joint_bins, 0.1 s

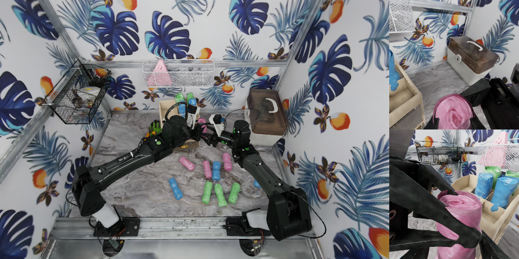R joints 13 76 52 17 -48 -6, 354 -95 297, 48 87 -9, 88 -48 -1, 61. L joints -50 97 86 -4 -6 -13, 362 -94 329, 70 -66 -26, -64 -75 20, 26. Camera -116 -58 886, 62 0 -78, 0 -100 0

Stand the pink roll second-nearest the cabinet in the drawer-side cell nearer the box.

124 123 125 126 124 127 167 128 128 128 128 128 128 0
